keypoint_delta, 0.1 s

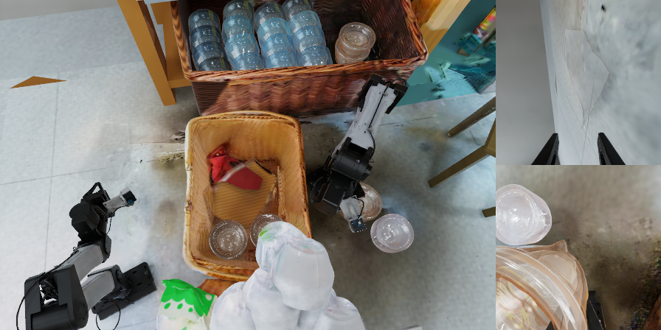R 282 892 237, 30 93 -22, -93 24 -27, 18. L -490 991 322, -26 40 88, 12 92 -38, 39. Camera 1079, 0 92 38, 100 0 0

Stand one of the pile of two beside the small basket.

R511531487489506528525498531 L500500500501504498500496502
